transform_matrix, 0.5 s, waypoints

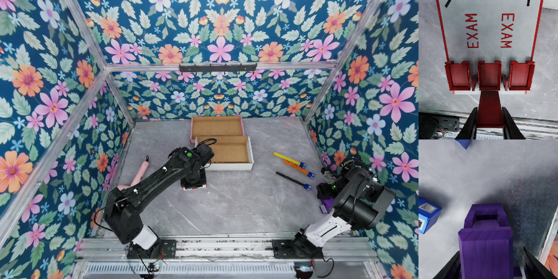R 221 -508 22, 2 0 -100, 5 -100 0, 69. L 225 128 151, 8 1 -100, 14 -99 0, 27. Camera -107 50 910, 61 1 -79, 0 -100 -2
right matrix: 0.998 0.051 0.024 0.221 0.051 -0.999 -0.003 -0.508 0.024 0.004 -1.000 0.022; gripper: 0.069
left matrix: 0.987 0.136 0.082 0.225 0.136 -0.991 0.007 0.128 0.082 0.005 -0.997 0.151; gripper: 0.027

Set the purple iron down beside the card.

right matrix: 0.999 0.054 0.001 0.217 0.054 -0.999 0.003 -0.506 0.001 -0.003 -1.000 0.020; gripper: 0.070
left matrix: 0.994 -0.013 0.112 0.172 -0.012 -1.000 -0.012 0.087 0.112 0.010 -0.994 0.155; gripper: 0.000
